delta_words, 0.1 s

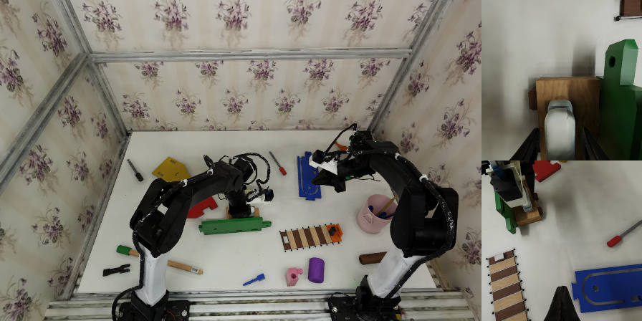R 253 723 513, -70 71 14, 20 1 98, 0. L 15 828 457, 26 96 2, 10 0 -99, 43. Camera 875, 0 77 64, 100 0 0

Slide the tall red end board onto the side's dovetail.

R tipaway 0 open 1 L up 11 tipaway 0 open 1
